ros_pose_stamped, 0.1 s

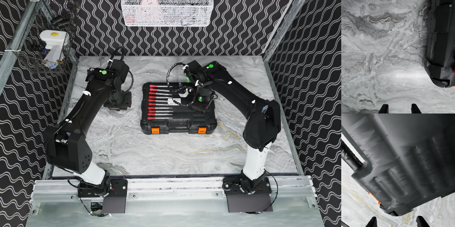R 308 -114 157, 2 -4 -100, 85 -53 3, 39. L 299 224 186, 16 1 -99, 0 -100 -1, 21. Camera -148 40 944, 48 -2 -88, -2 -100 2
right_pose: {position: {x: 0.3080, y: -0.1144, z: 0.1565}, orientation: {x: 0.873, y: 0.487, z: -0.001, w: 0.020}}
right_gripper: {position: 0.0391}
left_pose: {position: {x: 0.2992, y: 0.2244, z: 0.1860}, orientation: {x: -0.997, y: 0.002, z: -0.079, w: 0.006}}
left_gripper: {position: 0.0206}

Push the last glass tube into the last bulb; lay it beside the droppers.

right_pose: {position: {x: 0.2978, y: -0.1483, z: 0.1734}, orientation: {x: 0.901, y: 0.433, z: 0.001, w: 0.002}}
right_gripper: {position: 0.0397}
left_pose: {position: {x: 0.2991, y: 0.2245, z: 0.1859}, orientation: {x: -0.997, y: 0.003, z: -0.078, w: 0.006}}
left_gripper: {position: 0.0202}
